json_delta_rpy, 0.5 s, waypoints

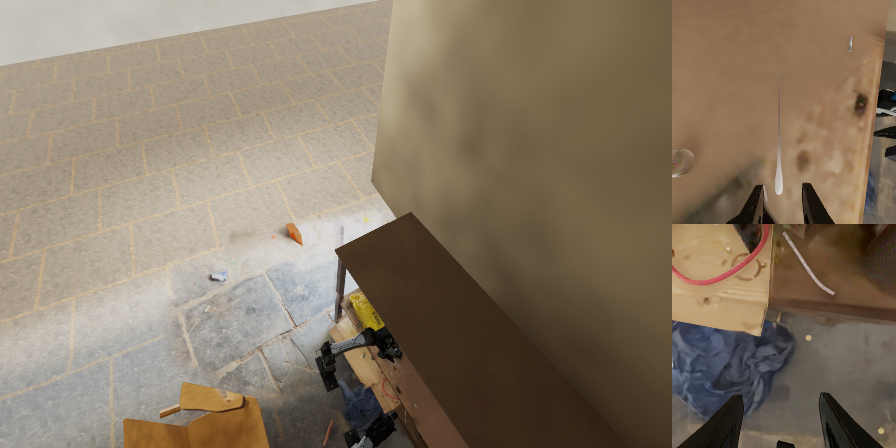R 196 -171 109, 47 13 -87, 27 -96 0, 54. L 350 74 360, 36 -67 -65, -88 -48 1, 28. Camera -125 -211 2218, 24 55 -80, 92 -40 0

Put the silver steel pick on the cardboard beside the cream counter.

{"right": {"position": {"x": 0.0, "y": 0.1, "z": 0.0}, "rotation": {"roll": 0.0, "pitch": -0.1, "yaw": 0.0}, "grip": 0.58}, "left": {"position": {"x": 39.7, "y": -61.3, "z": -36.8}, "rotation": {"roll": 0.1, "pitch": 0.9, "yaw": 0.4}}}
